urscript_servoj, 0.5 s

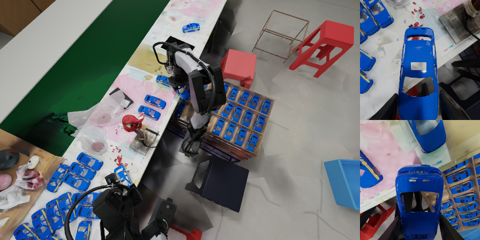R joints -47 88 64 -66 0 -17, 180 -419 334, 1 -1 -100, -49 -87 0, 50. L joints -27 45 39 -53 2 9, 180 132 366, 43 -26 -86, -58 -81 -4, 53. Camera 0 0 1026, 14 -33 -93, -92 -39 0
servoj([-0.8124, 1.5387, 1.1179, -1.1437, 0.0058, -0.2961]) # right
rq_move(116) # right
servoj([-0.4754, 0.7919, 0.6732, -0.9336, 0.0399, 0.1536]) # left
rq_move(108) # left

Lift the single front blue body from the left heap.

servoj([-0.6409, 1.7426, 1.3095, -1.1413, -0.0024, -0.4202]) # right
rq_move(167) # right
servoj([-0.7197, 0.8414, 0.8039, -1.0149, 0.1107, 0.1926]) # left
rq_move(167) # left
